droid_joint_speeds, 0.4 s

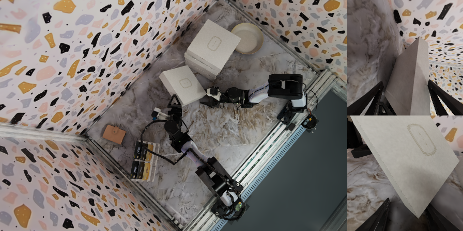R joints 32 126 43 62 1 2, 418 -48 16, 81 47 -34, 50 -87 -2, 66. L joints -12 124 68 37 38 -81, 512 85 105, 59 -76 -25, 19 -17 97, 89. Camera 367 282 1164, 10 -13 -99, -79 -62 0

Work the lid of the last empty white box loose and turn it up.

[0.00, 0.00, -0.01, 0.00, 0.00, 0.00, 0.30, 0.02, -0.02, 0.01, -0.03, 0.16, 0.51, 0.06]
